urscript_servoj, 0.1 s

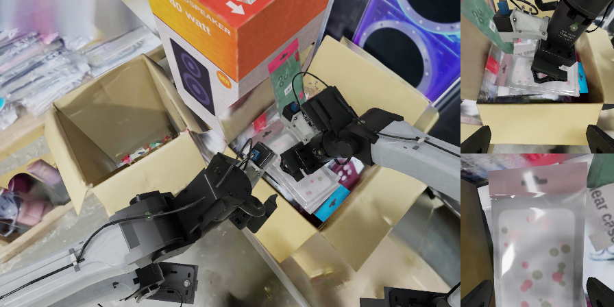R joints 43 108 77 -38 -8 3, 298 -4 496, 15 34 -93, 67 -73 -15, 91. L joints -56 51 42 -33 -12 -11, 189 96 616, 58 -48 -65, -64 -77 0, 92. Camera -3 101 1200, 39 7 -92, 11 -99 -3
servoj([0.7421, 1.8933, 1.3420, -0.6662, -0.1422, 0.0506]) # right
rq_move(2) # right
servoj([-0.9764, 0.8923, 0.7361, -0.5740, -0.2125, -0.1869]) # left
rq_move(0) # left

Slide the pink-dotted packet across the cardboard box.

servoj([0.7552, 1.9100, 1.3169, -0.6486, -0.1261, 0.0598]) # right
rq_move(0) # right
